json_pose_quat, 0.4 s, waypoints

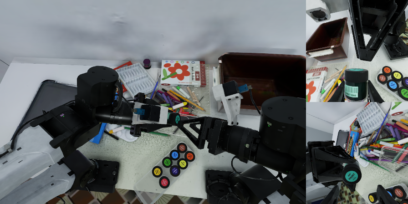R 136 -61 194, 35 78 -52, 19 -60 -77, 59. L 154 -8 180, 5 -93 -37, -97 4 -23, 33. Camera 50 2 557, 36 8 -93, 8 -100 -5
{"right": {"position": [0.136, -0.061, 0.194], "rotation": [0.445, -0.873, -0.006, -0.201], "gripper": 0.059}, "left": {"position": [0.154, -0.008, 0.180], "rotation": [0.332, 0.524, -0.640, 0.453], "gripper": 0.033}}

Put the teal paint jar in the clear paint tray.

{"right": {"position": [0.138, -0.052, 0.214], "rotation": [0.467, -0.857, -0.030, -0.215], "gripper": 0.060}, "left": {"position": [0.149, -0.009, 0.187], "rotation": [0.338, 0.504, -0.643, 0.467], "gripper": 0.026}}
